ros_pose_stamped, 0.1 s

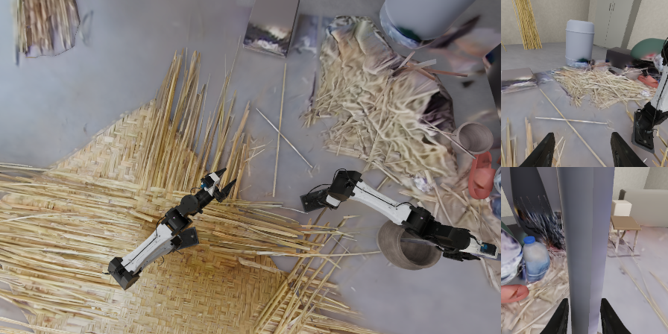R -303 -681 518, -60 -78 -21, -79 61 1, 32. L 175 31 436, 44 -89 -9, -89 -45 10, 54. Camera 2 -7 1480, 17 -5 -98, -27 -96 0
right_pose: {position: {x: -0.3033, y: -0.6807, z: 0.5184}, orientation: {x: 0.348, y: -0.694, z: 0.275, w: 0.567}}
right_gripper: {position: 0.0325}
left_pose: {position: {x: 0.1751, y: 0.0307, z: 0.4364}, orientation: {x: 0.647, y: -0.358, z: 0.552, w: 0.386}}
left_gripper: {position: 0.0542}

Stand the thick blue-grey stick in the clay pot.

right_pose: {position: {x: -0.3262, y: -0.6864, z: 0.4755}, orientation: {x: 0.328, y: -0.723, z: 0.262, w: 0.548}}
right_gripper: {position: 0.0000}
left_pose: {position: {x: 0.1751, y: 0.0307, z: 0.4363}, orientation: {x: 0.647, y: -0.358, z: 0.552, w: 0.386}}
left_gripper: {position: 0.0545}
